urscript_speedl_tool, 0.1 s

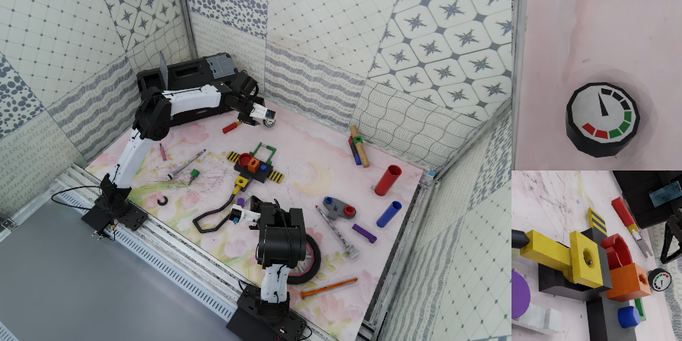R -7 900 468, -36 28 89, 37 -83 41, 0. L 16 883 839, 53 78 33, -34 56 -76, 63. Camera 964, 0 84 55, 100 0 0

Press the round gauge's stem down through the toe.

speedl(in_tool([-0.003, 0.006, -0.003, 0.00, 0.00, 0.00]), a=5) # right
rq_move(255) # right
speedl(in_tool([-0.007, -0.018, 0.057, -0.05, 0.10, 0.32]), a=5) # left
rq_move(74) # left
